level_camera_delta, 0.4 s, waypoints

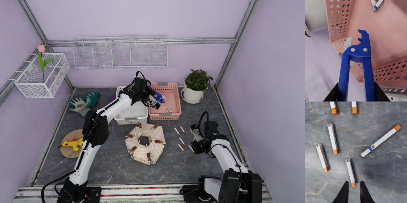R 239 836 359, -17 94 28, 95 8 31, 20. L -1 743 681, 50 63 59, -59 75 -30, 48. Camera 874, 0 77 64, 100 0 0

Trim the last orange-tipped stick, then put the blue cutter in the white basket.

R511486538487542497505 L500500500500500500499
